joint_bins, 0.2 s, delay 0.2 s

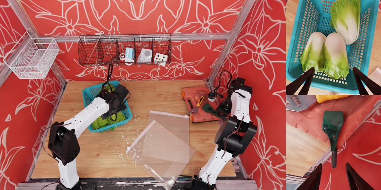R joints -27 117 109 -72 4 -70, 374 -511 141, 13 -14 -98, 66 -73 19, 57. L joints -32 112 100 -66 -24 -59, 387 139 149, 38 24 -89, 51 -86 -2, 94. Camera -92 -48 913, 61 0 -79, -1 -100 -1

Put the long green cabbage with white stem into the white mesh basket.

128 128 127 129 129 128 151 128 128 128 127 129 128 255
